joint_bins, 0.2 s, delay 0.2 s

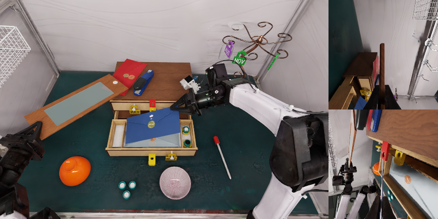R joints 15 109 85 -38 -61 23, 373 -57 183, 0 90 -43, 15 -43 -89, 3. L joints 37 32 13 14 41 -84, 265 364 221, 99 -7 -7, 6 -5 100, 6. Camera -20 -4 688, 61 -3 -79, 0 -100 3

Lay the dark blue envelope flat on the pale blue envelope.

128 128 128 128 128 128 0 128 128 128 128 128 128 0
